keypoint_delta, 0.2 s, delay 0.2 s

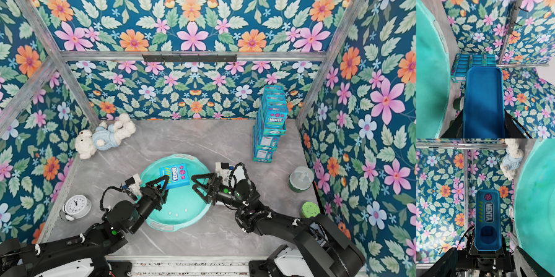R -44 683 352, -93 -1 38, -1 100 1, 66. L -144 686 363, 53 1 85, 1 -100 0, 33. Camera 905, 0 78 63, 100 0 0

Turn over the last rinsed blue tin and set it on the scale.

R491501504501506501501497500 L500500500500510500500489500
